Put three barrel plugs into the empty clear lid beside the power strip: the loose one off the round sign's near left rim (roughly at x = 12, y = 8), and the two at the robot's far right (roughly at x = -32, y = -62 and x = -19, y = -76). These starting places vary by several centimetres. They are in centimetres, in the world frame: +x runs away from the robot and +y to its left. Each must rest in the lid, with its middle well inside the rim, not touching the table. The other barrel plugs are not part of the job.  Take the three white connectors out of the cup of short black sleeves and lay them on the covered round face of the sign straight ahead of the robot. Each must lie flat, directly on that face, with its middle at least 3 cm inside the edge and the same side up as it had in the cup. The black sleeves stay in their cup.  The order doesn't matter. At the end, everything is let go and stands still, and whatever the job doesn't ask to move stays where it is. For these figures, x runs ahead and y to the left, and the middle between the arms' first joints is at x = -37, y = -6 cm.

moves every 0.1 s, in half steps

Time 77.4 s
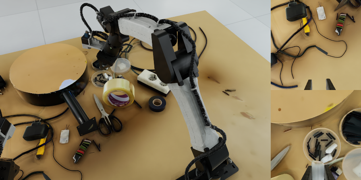C549 R473651405461592510530502595017 L434629297505586551599502486020

R397424450515508530500
R369452443512506523500
R358458441512506519500
R358464462514510515500
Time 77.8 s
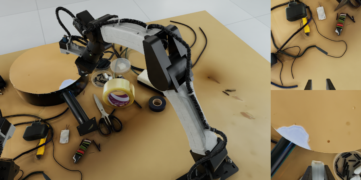C549 R453647391455589509527504596017 L434629297505586551599502486020

R359484484516514512500
R385514503512516507500
R411532511508516502500
R449526521506516501500
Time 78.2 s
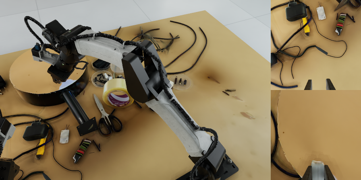C549 R432652386451587511526503596017 L434629297505586551599502486020

R475512527508516502500
R496494528508514502500
R497488529510512503500
R497488529511510502500
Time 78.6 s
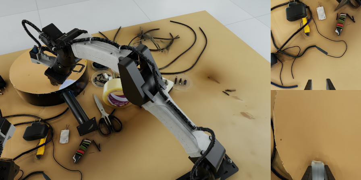C549 R430654386452587511529503596017 L434629297505586551599502486020

R497488529511510502500
R500488528511508502500
R502488524508508502500
R501488522508506502500
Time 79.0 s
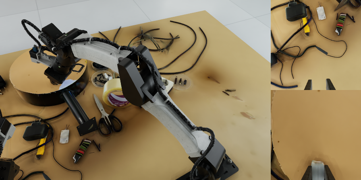C549 R430654387452587513530502595017 L434629297505586551599502486020

R499490518508506502500
R499490518508504502500
R497490512505502503500
R496490507
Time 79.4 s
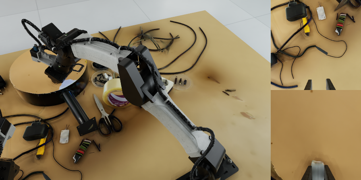C549 R430654388453587517532499595017 L434629297505586551599502486020

R496490502
R496492502
R497492501
R498494499
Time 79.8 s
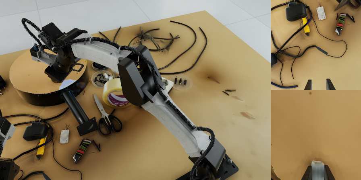C549 R430654389453586518533498595017 L434629297505586551599502486020

R498494499
R498494499
R499496497
R498496499
R499496497
R499496497
hold
R499496497
hold
R499496497
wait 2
R499498497499500502514
R499498497499500502506
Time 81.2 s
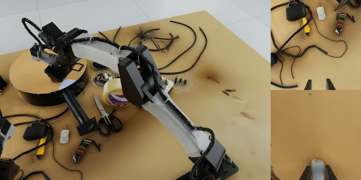C549 R430654389453586518533498594024 L434629297505586551599502486020

hold
hold
hold
hold
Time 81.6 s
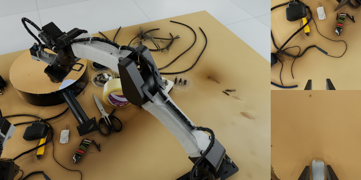C549 R429654389452586518532499595024 L434629297505586551599502486020

hold
R505494499
R505486499
R517464494
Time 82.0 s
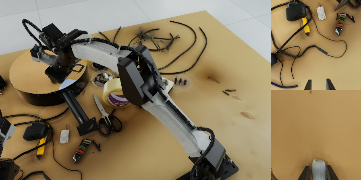C549 R430655389453586517532499595024 L434629297505586551599502486020

R531444490
R548434497500506500500
R559430511502510501500
R587456534498520496500
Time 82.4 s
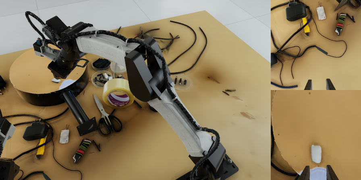C549 R436647388453586518535499594024 L434629297505586551599502486020

R614488550494530490500
R640522569492540486500
R655542583493548484500
R648558583496548486500
